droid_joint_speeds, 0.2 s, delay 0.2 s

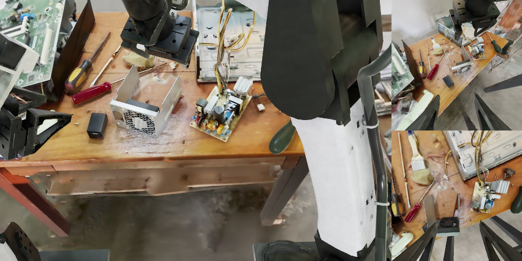R joints 43 122 114 -77 18 65, 356 27 150, 28 -15 -95, -40 -92 3, 73. L joints 29 50 35 -49 54 58, 222 200 170, 62 -57 -54, -67 -74 1, 56. Camera -82 -1 542, 57 -4 -82, -4 -100 2

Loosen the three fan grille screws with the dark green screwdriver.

[0.00, 0.01, 0.01, 0.00, 0.00, 0.00, 0.20, 0.00, 0.00, 0.00, 0.00, 0.00, 0.00, 0.38]
